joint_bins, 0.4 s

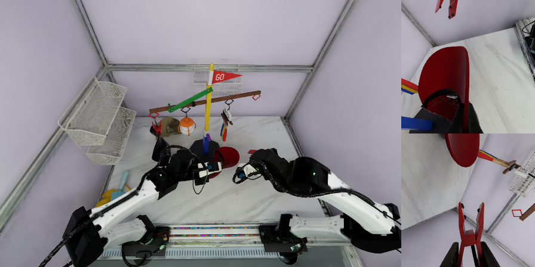R joints 62 64 82 -76 50 -64, 217 -173 334, 83 -6 -55, 53 38 76, 26. L joints -44 63 45 -7 24 34, 203 1 240, 29 -88 -38, -92 -15 -36, 4. Camera -130 74 885, 64 -2 -77, -1 -100 1

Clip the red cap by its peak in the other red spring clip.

131 130 124 129 122 102 42 128 129 128 127 127 128 2
